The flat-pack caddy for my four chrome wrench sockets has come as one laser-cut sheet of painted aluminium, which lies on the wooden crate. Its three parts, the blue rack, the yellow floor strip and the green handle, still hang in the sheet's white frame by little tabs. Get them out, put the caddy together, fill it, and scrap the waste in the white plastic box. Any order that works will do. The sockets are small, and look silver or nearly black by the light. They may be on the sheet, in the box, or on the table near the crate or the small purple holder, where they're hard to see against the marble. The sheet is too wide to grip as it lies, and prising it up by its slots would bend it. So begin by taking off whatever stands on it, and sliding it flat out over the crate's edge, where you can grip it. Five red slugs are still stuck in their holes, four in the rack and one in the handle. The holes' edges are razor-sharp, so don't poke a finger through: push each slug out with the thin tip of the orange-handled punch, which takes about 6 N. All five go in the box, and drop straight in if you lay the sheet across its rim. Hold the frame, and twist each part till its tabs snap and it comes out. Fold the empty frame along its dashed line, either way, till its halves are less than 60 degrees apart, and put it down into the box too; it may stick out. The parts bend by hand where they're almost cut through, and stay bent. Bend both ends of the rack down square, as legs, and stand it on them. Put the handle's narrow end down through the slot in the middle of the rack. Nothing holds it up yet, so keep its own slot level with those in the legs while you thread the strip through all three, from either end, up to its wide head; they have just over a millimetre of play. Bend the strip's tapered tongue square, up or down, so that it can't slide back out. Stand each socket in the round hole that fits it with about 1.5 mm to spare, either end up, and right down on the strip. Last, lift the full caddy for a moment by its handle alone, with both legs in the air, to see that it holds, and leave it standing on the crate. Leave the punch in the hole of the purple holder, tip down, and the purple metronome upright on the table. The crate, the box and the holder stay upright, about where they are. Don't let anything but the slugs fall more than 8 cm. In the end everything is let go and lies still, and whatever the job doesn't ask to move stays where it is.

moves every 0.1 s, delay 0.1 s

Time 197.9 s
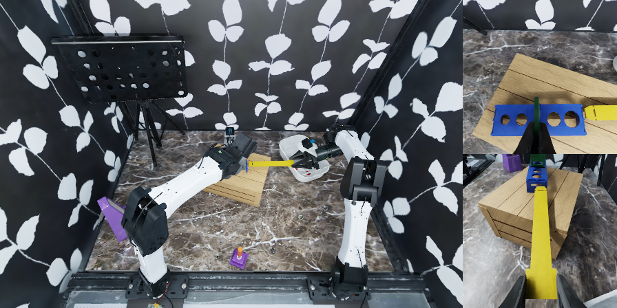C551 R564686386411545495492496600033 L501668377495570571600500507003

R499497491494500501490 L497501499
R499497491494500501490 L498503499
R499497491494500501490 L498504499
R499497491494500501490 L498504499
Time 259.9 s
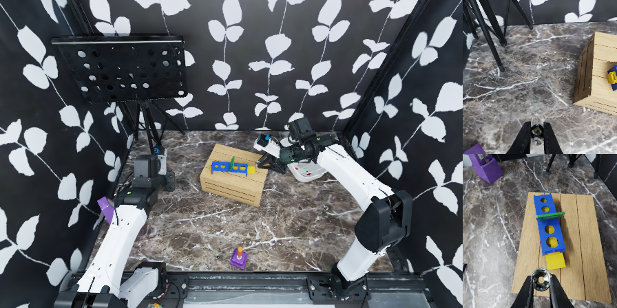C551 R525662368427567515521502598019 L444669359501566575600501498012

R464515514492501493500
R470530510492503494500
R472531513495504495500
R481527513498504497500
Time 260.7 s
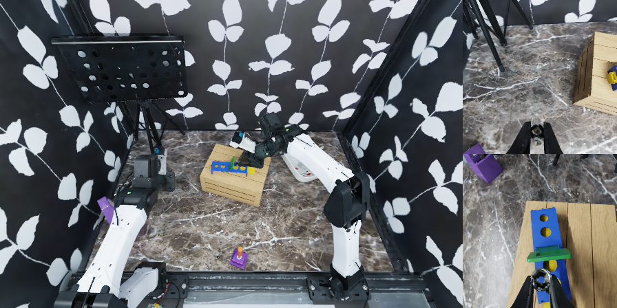C551 R509671373431572506519509598019 L444669359501566575600501498012

R497504507502503499500
R498505506502503499500
R498505506502503499500
R498505504
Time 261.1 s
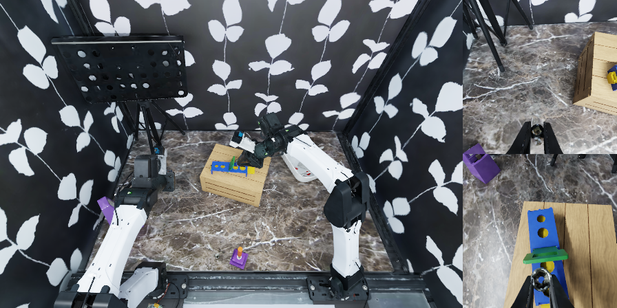C551 R509671374432572508520508598019 L444669359501566575600501498012

R499503503
R499501502
hold
hold
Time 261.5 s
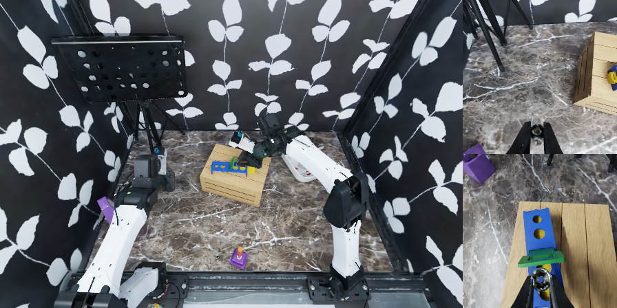C551 R508672375432573510522507597019 L444669359501566575600501498012

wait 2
R500507498
R499511498
R499512498
R499506500
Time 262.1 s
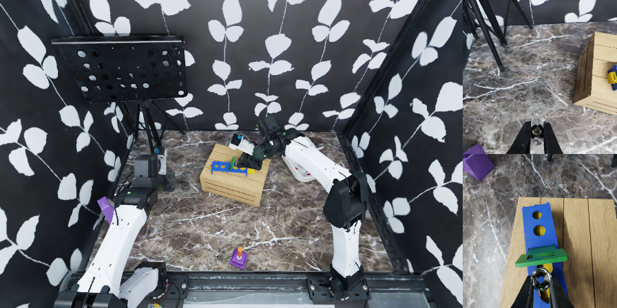C551 R509676375433574509522508597019 L444669359501566575600501498012

R499503501
R500501501
R500500501
R501501500
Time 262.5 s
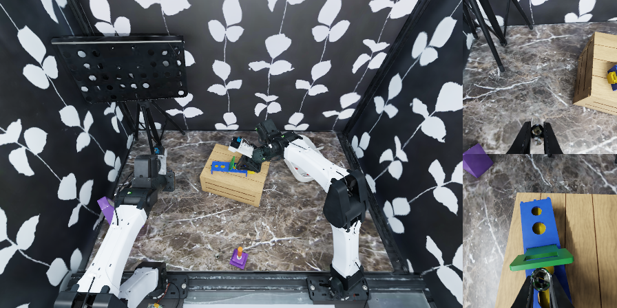C551 R508679375433573509522508597019 L444669359501566575600501498012

R502502498
R503501496
R504501496
R505501496
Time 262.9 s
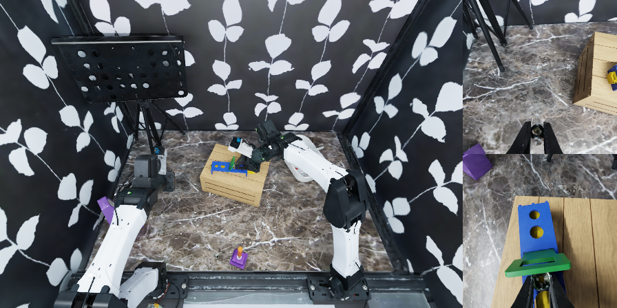C551 R507679376431572510521506598019 L444669359501566575600501498012

R505501495
R505501495
R505501495
R505501496
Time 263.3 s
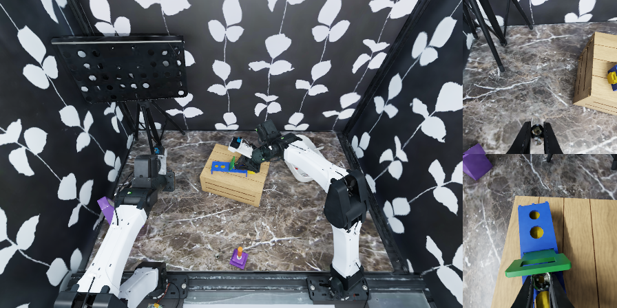C551 R507679376431571511521506598019 L444669359501566575600501498012

R504501497
R503500497
R502500498
R501500498
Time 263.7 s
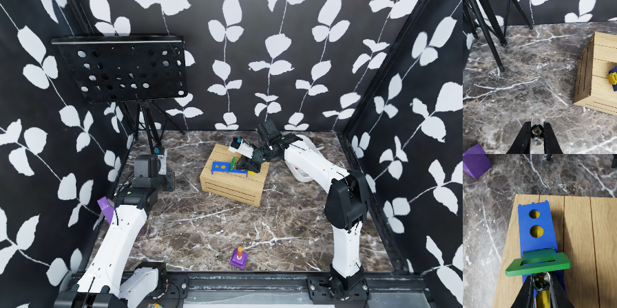C551 R508679375432572511521506597019 L444669359501566575600501498012

hold
hold
R499504499
R498507499
R497507500
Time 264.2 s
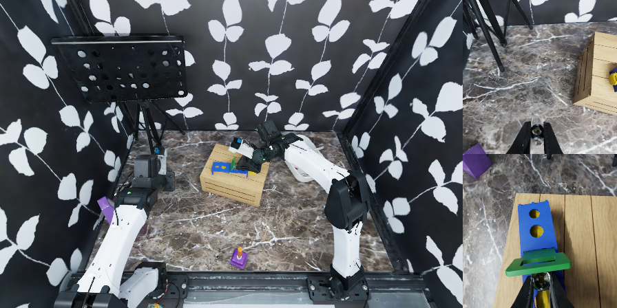C551 R508679375432573510522506597019 L444669359501566575600501498012

R497507501
R496507501
R495507500
R494508501
R494508502
R493509502500499501500
R493510502500499502500
R494511501502499507500
R494511500504499511500
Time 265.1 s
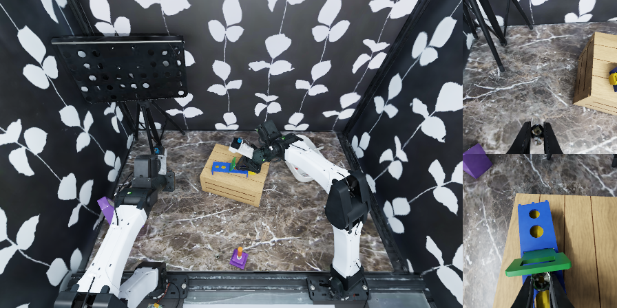C551 R508679375431572511521506598019 L444669359501566575600501498012

R496509500504500513500
R496509500503499513500
R496509500501499509500
R496509500500499505500
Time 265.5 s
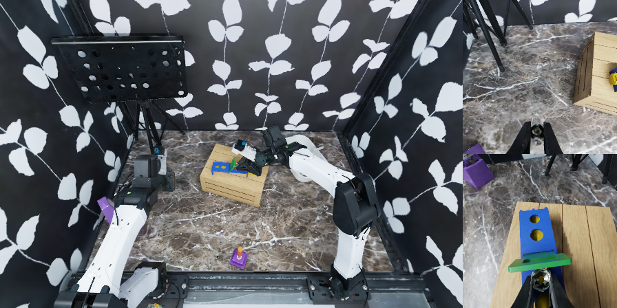C551 R508679375423562516521501598019 L444669359501566575600501498012

R496509500499499503500
R496510499
R497510499
R497510499
